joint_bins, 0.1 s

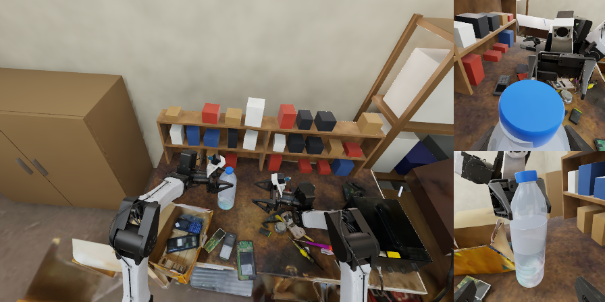R joints 13 126 65 64 -70 12, 431 -45 152, 12 99 2, 98 -12 -17, 94. L joints -11 116 83 -1 65 26, 457 69 190, 18 -95 -24, -98 -21 9, 63. Camera -59 60 881, 70 3 -72, 7 -100 3

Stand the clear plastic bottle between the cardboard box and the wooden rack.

128 129 128 128 128 128 255 130 129 129 131 125 125 154
